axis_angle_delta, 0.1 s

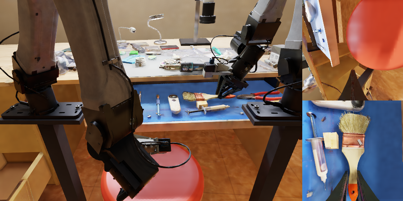R 223 -201 -52, 7 45 -89, 99 7 12, 21. L -32 97 -85, 70 -4 -71, -71 -7 -70, 0. Camera -414 1 270, 88 7 -48, 6 -100 -3

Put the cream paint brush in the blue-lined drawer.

right position: 0.2 -0.1 0.2; rotation: -0.13 -0.99 -0.05 0.6; gripper: 0.0
